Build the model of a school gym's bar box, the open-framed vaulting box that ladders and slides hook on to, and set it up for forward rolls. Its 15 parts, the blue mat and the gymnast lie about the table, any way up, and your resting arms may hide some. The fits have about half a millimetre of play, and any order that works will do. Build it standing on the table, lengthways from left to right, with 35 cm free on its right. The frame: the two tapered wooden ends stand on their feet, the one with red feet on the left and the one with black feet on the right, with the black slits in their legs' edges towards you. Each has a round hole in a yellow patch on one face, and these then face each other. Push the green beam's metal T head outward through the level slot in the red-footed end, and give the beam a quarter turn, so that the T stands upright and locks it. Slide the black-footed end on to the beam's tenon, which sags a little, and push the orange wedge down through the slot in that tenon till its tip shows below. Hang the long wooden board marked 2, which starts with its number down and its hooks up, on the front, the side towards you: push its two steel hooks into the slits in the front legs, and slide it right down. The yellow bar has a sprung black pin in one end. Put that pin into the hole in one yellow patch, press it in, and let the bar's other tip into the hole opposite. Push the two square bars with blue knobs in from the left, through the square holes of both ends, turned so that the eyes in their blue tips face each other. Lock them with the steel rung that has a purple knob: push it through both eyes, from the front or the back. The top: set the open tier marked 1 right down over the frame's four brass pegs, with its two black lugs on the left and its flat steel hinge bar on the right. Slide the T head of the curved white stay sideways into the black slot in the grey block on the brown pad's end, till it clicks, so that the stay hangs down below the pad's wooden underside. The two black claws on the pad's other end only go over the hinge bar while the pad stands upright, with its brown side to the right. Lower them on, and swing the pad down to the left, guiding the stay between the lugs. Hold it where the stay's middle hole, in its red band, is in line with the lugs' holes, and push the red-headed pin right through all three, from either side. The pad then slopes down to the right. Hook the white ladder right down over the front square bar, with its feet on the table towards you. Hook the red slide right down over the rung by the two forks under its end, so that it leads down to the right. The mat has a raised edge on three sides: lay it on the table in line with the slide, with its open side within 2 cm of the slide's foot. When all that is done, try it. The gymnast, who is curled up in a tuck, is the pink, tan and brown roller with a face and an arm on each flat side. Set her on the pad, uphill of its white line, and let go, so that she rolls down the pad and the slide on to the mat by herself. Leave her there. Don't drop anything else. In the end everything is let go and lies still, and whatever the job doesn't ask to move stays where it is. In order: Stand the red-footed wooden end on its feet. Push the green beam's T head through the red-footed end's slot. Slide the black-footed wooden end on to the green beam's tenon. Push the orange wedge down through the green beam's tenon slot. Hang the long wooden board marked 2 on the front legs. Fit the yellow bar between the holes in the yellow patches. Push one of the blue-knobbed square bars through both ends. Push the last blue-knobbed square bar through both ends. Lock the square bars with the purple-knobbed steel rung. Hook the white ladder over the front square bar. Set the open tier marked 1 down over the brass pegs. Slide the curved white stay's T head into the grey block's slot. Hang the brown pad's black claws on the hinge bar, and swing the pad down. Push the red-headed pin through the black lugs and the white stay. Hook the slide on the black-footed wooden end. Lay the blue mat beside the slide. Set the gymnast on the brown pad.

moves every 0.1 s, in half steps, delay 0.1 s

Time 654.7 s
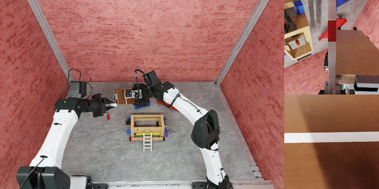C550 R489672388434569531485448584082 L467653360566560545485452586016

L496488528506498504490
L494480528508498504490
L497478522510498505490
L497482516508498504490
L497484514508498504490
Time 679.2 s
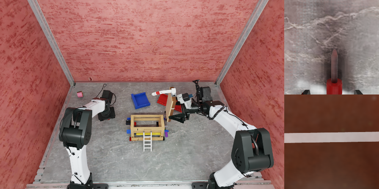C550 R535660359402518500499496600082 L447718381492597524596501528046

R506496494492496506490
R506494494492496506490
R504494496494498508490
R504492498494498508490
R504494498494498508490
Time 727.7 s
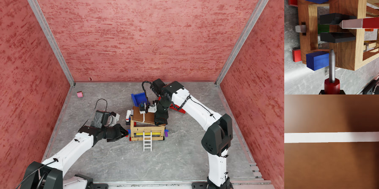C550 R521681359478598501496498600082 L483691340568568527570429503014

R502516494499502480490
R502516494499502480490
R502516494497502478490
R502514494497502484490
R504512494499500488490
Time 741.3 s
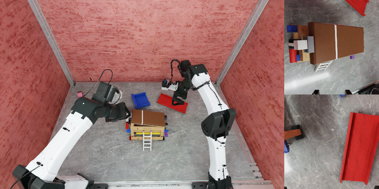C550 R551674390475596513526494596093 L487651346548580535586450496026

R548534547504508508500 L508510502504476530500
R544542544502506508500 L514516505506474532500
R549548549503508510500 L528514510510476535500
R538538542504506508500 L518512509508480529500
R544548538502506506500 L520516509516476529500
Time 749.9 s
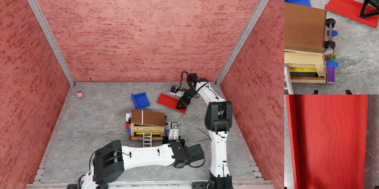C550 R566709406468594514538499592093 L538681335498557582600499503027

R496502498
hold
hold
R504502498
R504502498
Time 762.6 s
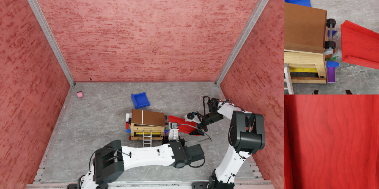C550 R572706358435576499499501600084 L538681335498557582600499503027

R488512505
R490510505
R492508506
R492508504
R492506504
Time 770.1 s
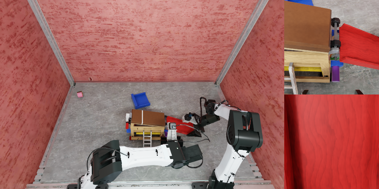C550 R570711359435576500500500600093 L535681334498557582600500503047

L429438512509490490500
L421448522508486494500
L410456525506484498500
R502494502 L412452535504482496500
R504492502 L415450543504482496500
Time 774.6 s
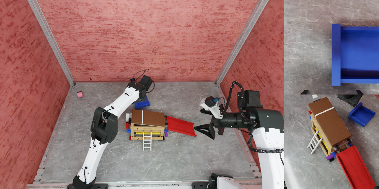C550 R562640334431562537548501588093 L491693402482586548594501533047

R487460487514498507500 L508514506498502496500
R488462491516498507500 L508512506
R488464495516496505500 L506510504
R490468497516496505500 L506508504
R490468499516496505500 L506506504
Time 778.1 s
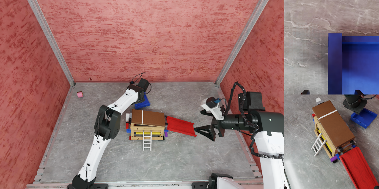C550 R561638331430560537548503587093 L489708411483587547594501533047

R496478504514498503500 L499522514
R498486506510498501500 L499520512
R498492508 L502514508
R500494508 L504512508
R500496508 L504512508
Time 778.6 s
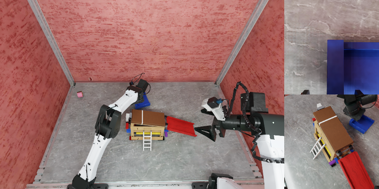C550 R560635331429558539548499588093 L489712413483586547594501533047

R500496508 L501516510
R500496508 L500518508
R500496508 L500514506
R500496508 L502508504
R500496508 L504502502
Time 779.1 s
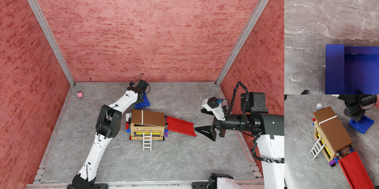C550 R560635331429558540548498588093 L488714414483586547594501533047

R500496506 L504500502
R500498506 L504502500
R500500504 L504502500
L502502500
hold
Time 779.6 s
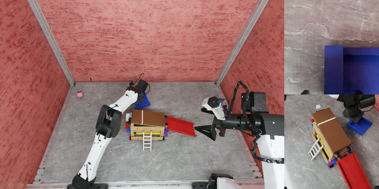C550 R560634331429557541547497588093 L488714415483586548595500533047

L502504500
L502504500
L502504500
hold
hold
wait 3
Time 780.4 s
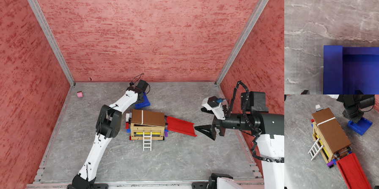C550 R560634332429557540547497588093 L489715415484586548595500532047

hold
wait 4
L500498500500500500460
L500498500500500500460
L500498500500500500472
L500500498500500500485
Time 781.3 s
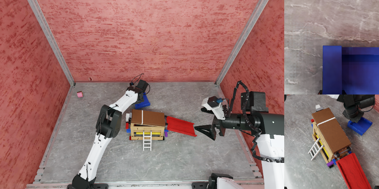C550 R560634332429557540547497588093 L489715415484586548595500532016

L500500498500500500485
L500500498500500500485
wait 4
R510510507498504496500 L500478500
R519518515496510492500 L498456500
R541534528493518484500 L504432498502504500490
R560552539489526475500 L512410499504506498490
R558550535489526477500 L514416503508506496490
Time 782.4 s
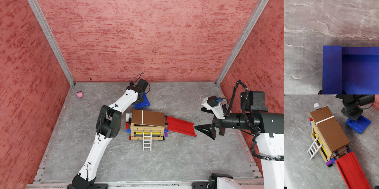C550 R562636333431559541549497587093 L488713414484588545595502531016

R564554532489526473500 L528402498512510495490
R570556530490528471500 L539392490514516495490
R574556530490528469500 L545376488516518493490
R581562528486530469500 L555350487521522489490
R563546519489522475500 L544354494523516487490
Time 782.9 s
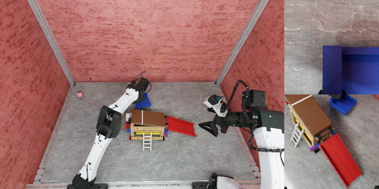C550 R572644339445569546560495580093 L491708411486588544597503525016

R569548516487524473500 L544344496525516487490
R569548514487524473500 L542348498525516487490
R579554512486526471500 L545344486525520487490
R564544508487520475500 L535360486523516487490
R568544506487522475500 L539352476525520487490
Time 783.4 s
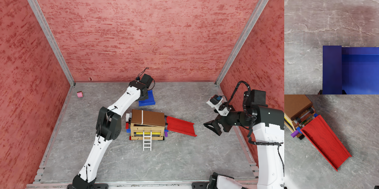C550 R582650342459578547568492573093 L498697409493587549599500514016

R574544504487522473500 L540350468525524487490
R564538502487520477500 L531376478521518489490
R568542500485520475500 L539372476523520487490
R574544496483522473500 L541366474523522487490
R587550493482526471500 L546354464525526487490
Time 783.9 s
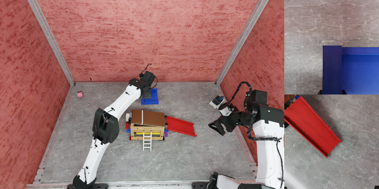C550 R590656344472584546574488567093 L503685404500585552600498502016

R569540492485522475500 L538364470523520487490
R548528493489514481500 L525382481521514485490
R551526489489514481500 L526386473519516487490
R565532486485518477500 L534382460519522489490
R575540484481522475500 L541370448519528489490
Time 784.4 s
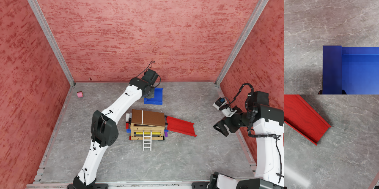C550 R599660343484589543578485561093 L509676399508584554600497491016

R569538484481520477500 L552366433519532487490
R559532483483518479500 L558370423517536487490
R553526481487516481500 L557382419515536489490
R541520482489512485500 L553394419513536491490
R533516484491510487500 L551402419510536493490
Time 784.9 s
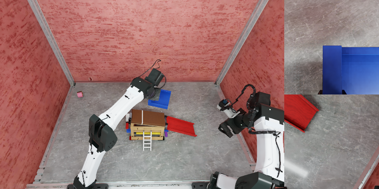C550 R607665342495592538581482556093 L518665387519583553596497471016

R525514487493508490500 L549406417510536493490
R521512487492506492500 L549410415510538493490
R519512487492506492500 L551406413511538491490
R519512489492506494500 L547406416511536489490
R519512487492506494500 L545420416509536488490
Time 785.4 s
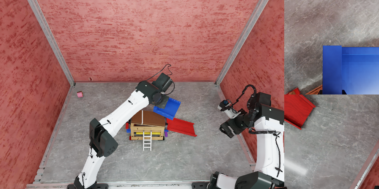C550 R608665342497593537581481555093 L527663374526585546588499452016

R519512489492506494500 L545434418507536490490
R519510487494506494500 L540442420507534490490
R519510487494506494500 L541456418504534494490
R517510487494506494500 L543464414502534496490
R517510489494506494500 L542464420502534494490
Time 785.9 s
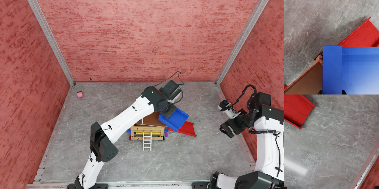C550 R608665342497593537581481555093 L537663358532588536574501433016

R517510489492506494500 L542470420500534494490
R517510489494506494500 L542482420500534494490
R517510487494506494500 L538484426500530494490
R517510487494506494500 L540498434503528490490
R517510487494506494500 L543502446505526484490
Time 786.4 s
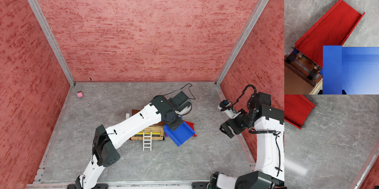C550 R609665342497593537581481555093 L543668345532591527561502421016

R517510487492506494500 L544502458507524480490
R517510487492506494500 L552496463509524476490
R515508489494506494500 L560490463512524471490
R513508489494504496500 L560484463512524469490
R513508491494504496500 L560486461510524470490
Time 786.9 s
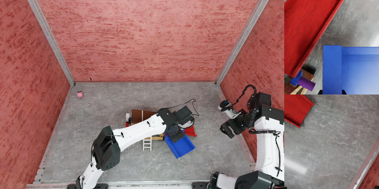C550 R609665342498593537581480555093 L548686335531593519547502412016

R511508491494504496500 L564488463510524470490
R511508491494504496500 L560482471510520470490
R511508491494504496500 L553496477508518472490
R511508491494504496500 L549510481507516474490
R511508491494504496500 L543496490505510476490
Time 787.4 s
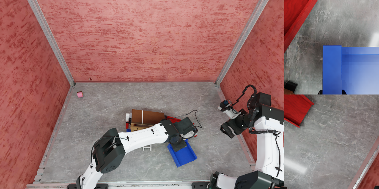C550 R609665342498593536581480555093 L553695329536592516538501407016

R509508490496504498500 L543500490505510476490
R506506492 L547500491505510476490
R504504494 L543512488503510480490
L539502486503508484490
L539502488501508484490
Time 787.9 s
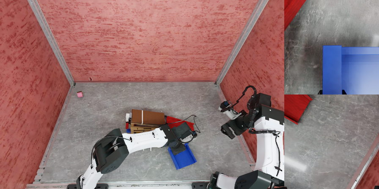C550 R610667341500594535582480554093 L555703327540590516534502406016

L537500490501508484490
L533502490501508484490
L531502490501508486490
L531500490501506486490
L533496490501506486490
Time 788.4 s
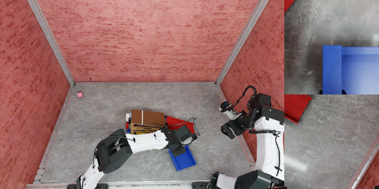C550 R611667341500594534582480554093 L556708327542590516532502405016

L533494488501506486490
L531496488501506486490
L529492490501506486490
L527486491501506486490
L527482491501506486490
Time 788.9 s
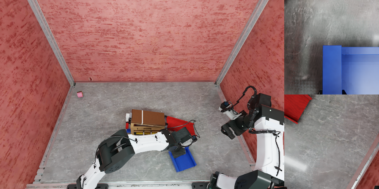C550 R611667341500594534582480553093 L557711326542589515531502405016

L527478491499504486490
L527478491499504488490
L525478491499504488490
L524478493499504488490
L524478493499504488490
L524478493501504488490
L524478493501504488490
L524478493501504488490
L524478493501504488490
L524478493501504488490
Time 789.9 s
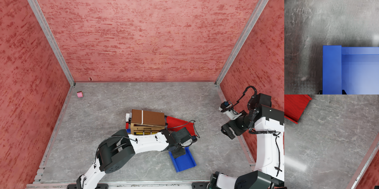C550 R611667341500594535582480553093 L557711326543589515530502405016

L522478493499504488490
L518480495499502490490
L512484499500502494490
L510484501
L508486500
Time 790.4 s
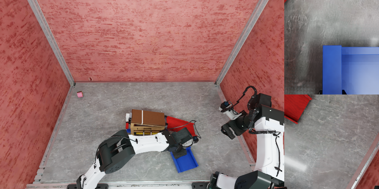C550 R611667341500594535582480553093 L559710325546588514528500404016

L508486500
L508486500
L508486500
L508486502
L508486502
L508486502
L508486502
L508486502
L508486502
L506488502
L504490502
L500494502
L500494502
L500494502
L500494502
L500494502
L500494502
L500494502
L500494502
L500494502
L500494502
L500496500
L500496500
L500496500
L500496500
L500496500
L500496500
L500496502
L500496500
L500496500
L500496500
L500496500
L500496500
L502496500
hold
L500504502
L500512504
L498518504500500498490
L498522502
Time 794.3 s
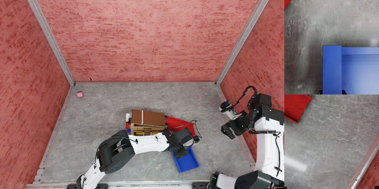C550 R611667341500594535582480553093 L560709325547587514528500404016

L496528500
L492536500
L490540499
L488544497
L488544497
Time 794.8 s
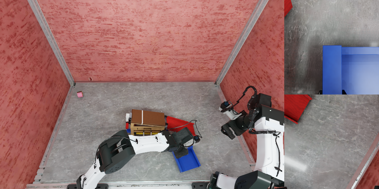C550 R611667341500594535582480553093 L562709325550585515528501404016

L486542497496500506490
L486540497496500506490
L486540497498498506490
L486540499498498506490
L486540499498498508490
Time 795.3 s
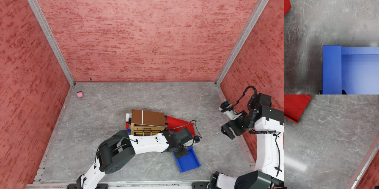C550 R611667341500594535582480553093 L562710325551585515527500404016

L486538499498498508490
L486538499498498506490
L486538499498498506490
L486538499498498506490
L486538499498498508490
L486538499498498508490
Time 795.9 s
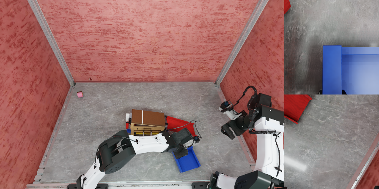C550 R611667341500594535582480553093 L562710325551585515527500404016

L486534499498498508490
L488534499498498508490
L488534499498498508490
L488534499498498508490
L488534499498498508490
L488534499498498508490
L488534499498498508490
L488530501498498506490
L492518502
